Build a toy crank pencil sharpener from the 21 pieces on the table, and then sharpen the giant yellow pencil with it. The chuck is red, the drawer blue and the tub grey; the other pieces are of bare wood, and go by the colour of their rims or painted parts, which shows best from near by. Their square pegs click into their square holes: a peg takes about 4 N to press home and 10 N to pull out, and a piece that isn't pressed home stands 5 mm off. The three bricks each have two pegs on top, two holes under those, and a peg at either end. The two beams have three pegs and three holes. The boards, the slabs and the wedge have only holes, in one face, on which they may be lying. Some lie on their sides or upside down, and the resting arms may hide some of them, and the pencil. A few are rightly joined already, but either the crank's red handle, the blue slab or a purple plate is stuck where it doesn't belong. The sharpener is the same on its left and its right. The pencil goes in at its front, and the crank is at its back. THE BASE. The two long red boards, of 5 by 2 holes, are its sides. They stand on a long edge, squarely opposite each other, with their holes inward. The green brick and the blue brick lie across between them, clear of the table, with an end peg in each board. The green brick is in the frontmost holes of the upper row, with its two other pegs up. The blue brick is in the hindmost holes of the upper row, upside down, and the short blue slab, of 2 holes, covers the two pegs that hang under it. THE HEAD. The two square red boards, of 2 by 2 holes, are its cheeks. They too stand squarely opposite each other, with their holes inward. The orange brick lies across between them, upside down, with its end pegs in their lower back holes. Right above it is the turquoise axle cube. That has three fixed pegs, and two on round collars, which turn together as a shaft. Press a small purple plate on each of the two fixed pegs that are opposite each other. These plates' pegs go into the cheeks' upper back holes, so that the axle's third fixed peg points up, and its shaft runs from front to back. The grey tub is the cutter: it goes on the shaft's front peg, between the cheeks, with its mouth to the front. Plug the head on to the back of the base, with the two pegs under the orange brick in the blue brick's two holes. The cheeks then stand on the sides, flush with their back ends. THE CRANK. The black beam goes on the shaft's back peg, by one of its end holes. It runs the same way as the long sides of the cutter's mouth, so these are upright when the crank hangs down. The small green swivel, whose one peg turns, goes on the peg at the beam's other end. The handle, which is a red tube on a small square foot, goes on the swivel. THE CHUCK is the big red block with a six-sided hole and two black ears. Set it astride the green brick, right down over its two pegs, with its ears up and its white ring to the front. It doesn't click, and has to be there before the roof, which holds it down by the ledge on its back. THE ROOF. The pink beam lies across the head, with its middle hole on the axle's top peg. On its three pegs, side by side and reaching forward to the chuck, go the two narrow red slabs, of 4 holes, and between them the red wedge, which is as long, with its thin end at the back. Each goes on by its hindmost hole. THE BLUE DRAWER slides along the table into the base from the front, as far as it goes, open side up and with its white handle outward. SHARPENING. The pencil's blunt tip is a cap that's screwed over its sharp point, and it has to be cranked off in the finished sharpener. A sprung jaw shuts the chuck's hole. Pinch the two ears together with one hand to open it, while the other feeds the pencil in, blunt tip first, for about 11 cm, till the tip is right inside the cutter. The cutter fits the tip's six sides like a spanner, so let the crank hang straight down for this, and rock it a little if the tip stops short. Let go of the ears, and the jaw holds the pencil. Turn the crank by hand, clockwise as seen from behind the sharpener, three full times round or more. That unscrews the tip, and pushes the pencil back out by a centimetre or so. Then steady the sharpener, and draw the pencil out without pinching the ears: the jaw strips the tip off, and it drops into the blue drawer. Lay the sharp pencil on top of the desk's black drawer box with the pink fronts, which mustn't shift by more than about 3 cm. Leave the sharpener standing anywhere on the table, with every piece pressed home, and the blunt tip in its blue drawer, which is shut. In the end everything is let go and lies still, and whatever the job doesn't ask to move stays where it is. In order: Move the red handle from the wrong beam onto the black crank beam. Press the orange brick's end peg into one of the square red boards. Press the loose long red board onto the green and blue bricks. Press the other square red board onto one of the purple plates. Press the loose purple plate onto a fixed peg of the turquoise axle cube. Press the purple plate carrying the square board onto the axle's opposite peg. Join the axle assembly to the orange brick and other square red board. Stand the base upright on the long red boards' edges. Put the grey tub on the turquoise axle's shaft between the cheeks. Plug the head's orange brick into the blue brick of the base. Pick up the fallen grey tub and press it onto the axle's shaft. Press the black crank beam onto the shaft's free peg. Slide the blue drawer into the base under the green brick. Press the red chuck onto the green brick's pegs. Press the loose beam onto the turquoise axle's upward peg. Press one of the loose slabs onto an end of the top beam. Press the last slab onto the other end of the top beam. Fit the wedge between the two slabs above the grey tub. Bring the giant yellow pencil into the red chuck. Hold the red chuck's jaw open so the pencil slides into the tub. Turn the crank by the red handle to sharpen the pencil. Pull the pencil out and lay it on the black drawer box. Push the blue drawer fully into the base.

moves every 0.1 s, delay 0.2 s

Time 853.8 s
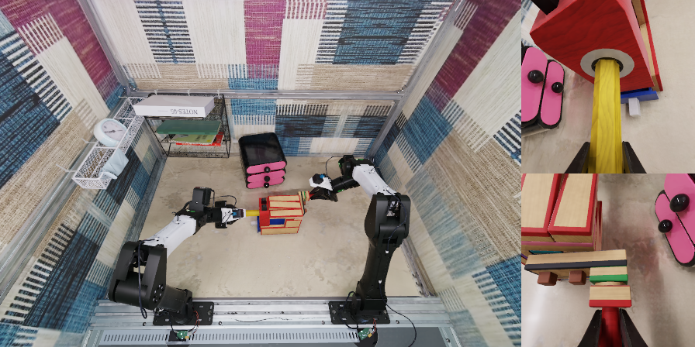C551 R557697376425567499495496600017 L484699359575556535507545411025

R495538481496500502490
R496530476496500502490
R497521475
R497509477503500502490
R497504477505500502490
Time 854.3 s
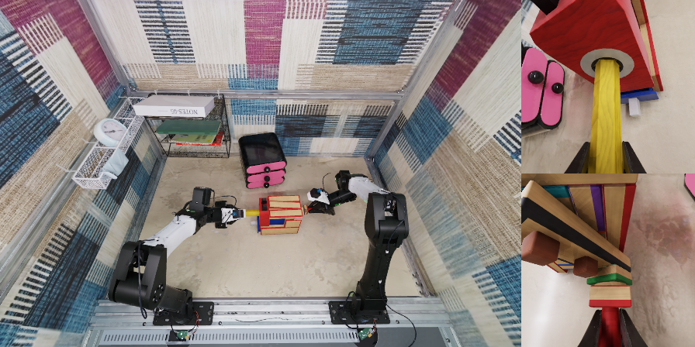C551 R557712367425566494496504600017 L484699359575556535507546411025

R496502485504500502490
R496500494502500502490
R495499501
R495499500
R495499500
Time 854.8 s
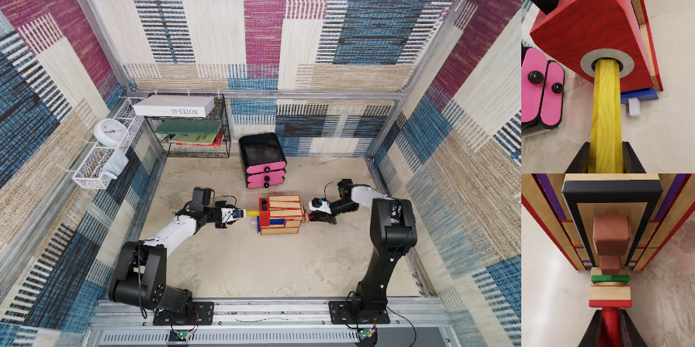C551 R557714360425566497496500600017 L484699359575556535507546411025

R495499499
R495499499
R495499499
R495499499
R495499499
R495499499
R495499499
R495499499
R496499499499499502529
R496499499499500502529
R497499499499500501524
hold
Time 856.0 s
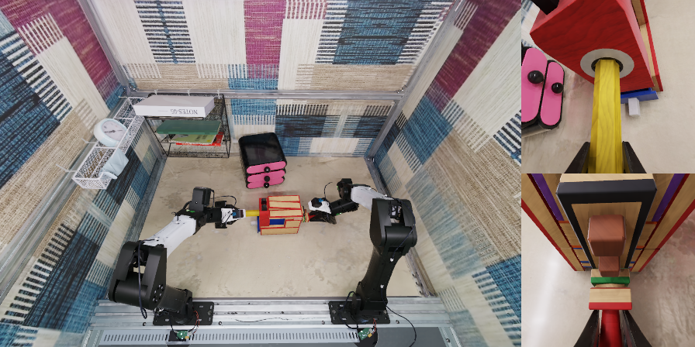C551 R557714360425566497496499600032 L484699359575556535507545411025

hold
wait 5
R507494502
R515488503
R521470506500499500540
R526455508499499499540
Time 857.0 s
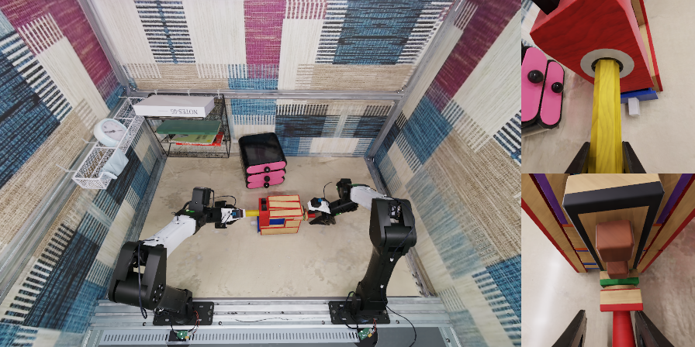C551 R556714360425566497496500600045 L484699359575556535507545411025

R515440506497499496525
R504433500494499492505
R483435494491499487500
R468438490491499483500
R456449486491501480500
